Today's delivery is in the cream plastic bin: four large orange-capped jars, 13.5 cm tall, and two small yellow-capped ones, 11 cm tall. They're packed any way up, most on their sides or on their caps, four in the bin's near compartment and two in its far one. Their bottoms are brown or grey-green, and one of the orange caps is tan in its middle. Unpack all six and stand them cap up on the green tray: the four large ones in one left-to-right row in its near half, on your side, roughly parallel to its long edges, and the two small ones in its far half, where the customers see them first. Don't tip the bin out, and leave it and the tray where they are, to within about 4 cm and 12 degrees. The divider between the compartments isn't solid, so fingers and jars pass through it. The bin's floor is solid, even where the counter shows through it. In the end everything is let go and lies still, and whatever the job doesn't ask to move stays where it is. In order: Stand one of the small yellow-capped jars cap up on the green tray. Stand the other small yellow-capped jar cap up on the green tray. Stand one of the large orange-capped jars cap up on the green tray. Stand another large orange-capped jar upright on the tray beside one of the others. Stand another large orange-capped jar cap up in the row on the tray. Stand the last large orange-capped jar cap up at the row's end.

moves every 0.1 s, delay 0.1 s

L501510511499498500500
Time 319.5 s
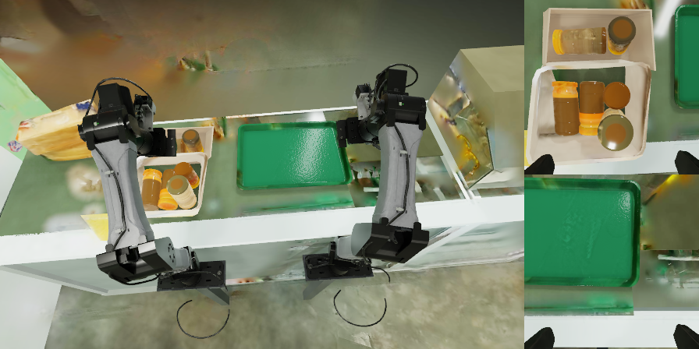C560 R562657374495589546600501509092 L427654364499588547600498505092

L501519523498497500500
L500519523498496500500
L501521530498495501500
L501520533500494501500
L502521536501493501500
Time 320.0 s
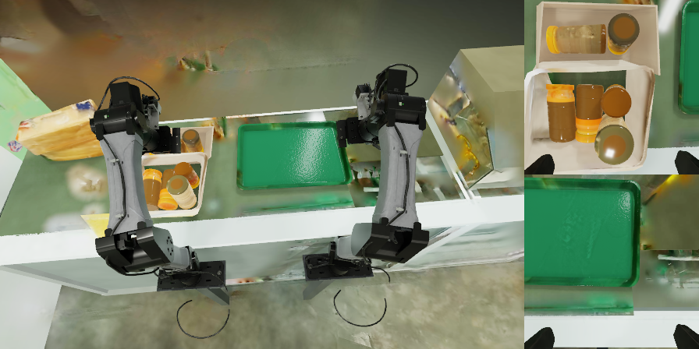C560 R562657374495589546600501509092 L428661370499590543600498507092

L502525539500493501495
L502526540501492501495
L503526540501492501500
L503526540502492502500
L503524542503492502500
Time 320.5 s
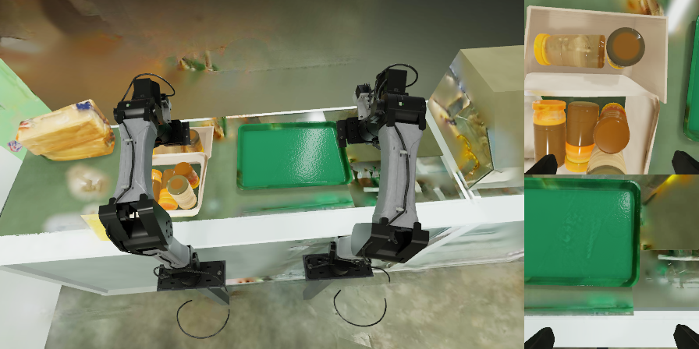C560 R562657374495589546600501509092 L429672383496592540599499513088

L503523541503492502500
L503525541503492501500
L503523540503492501500
L503519538504493501500
L502510530505494501500
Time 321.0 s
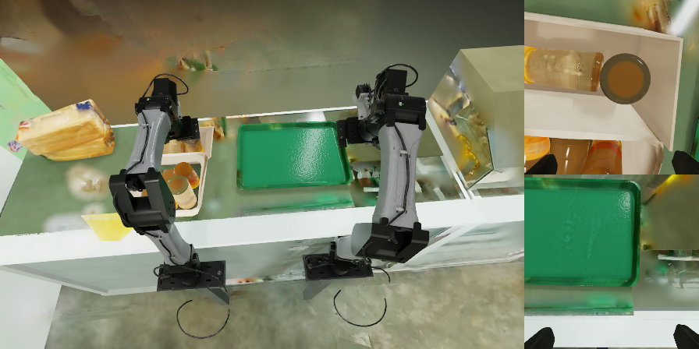C560 R562657374495589546600501509092 L431685396492593537598500520088

L501506524506495501500
L500504520505496501500
L500508517504497501500
L501513514
L501513511
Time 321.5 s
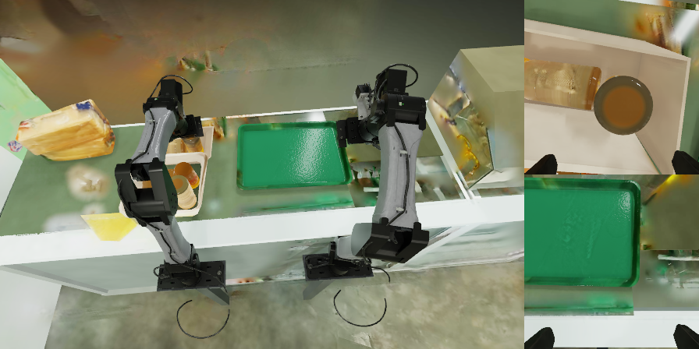C560 R562657374495589546600501509092 L430690402491592539597500523088

L501513508500498501500
L501514507
L501512506
L501508504
L501506503
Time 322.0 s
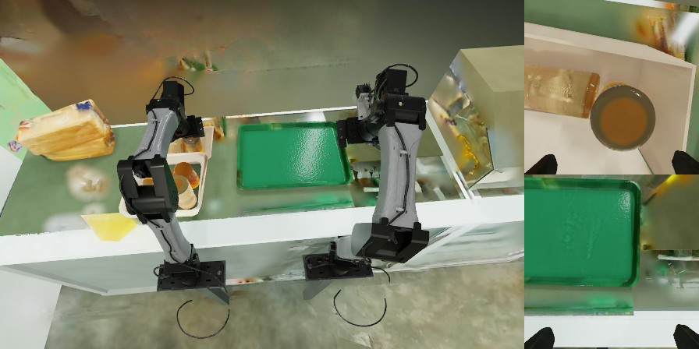C560 R562657374495589546600501509092 L430693404490592539597500524088

L502502502500499500500
L502499501500500500500
L502499501
L502499501
L502499501
L502499501
L502499501
L502499501
L502499501
L502499501
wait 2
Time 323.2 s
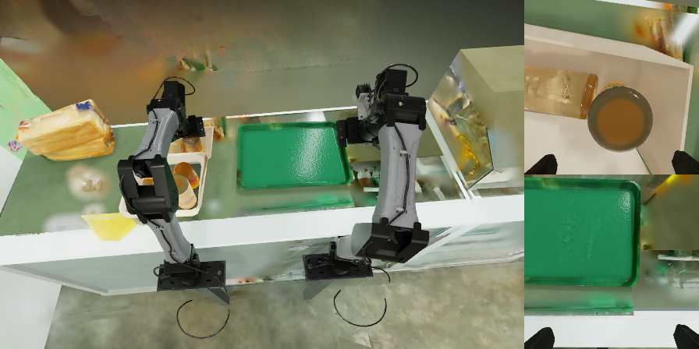C560 R562657374495589546600501509092 L431693405490592539597500524088

hold
hold
hold
hold
hold
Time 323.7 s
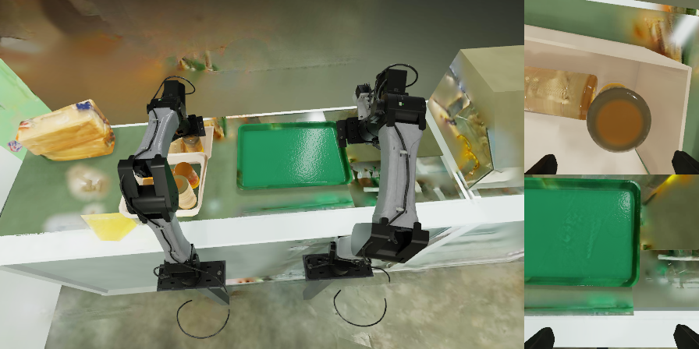C560 R562657374495589546600501509092 L431693405491591539597500524088

R490505503499500506500 L500510505
R480509506498501511500 L501519511500499501500
R467512508497502518500 L499525514
R456511511497503524500 L497527517501500500500
R451508512497504527500 L495524516
R449506513497504529500 L494522514
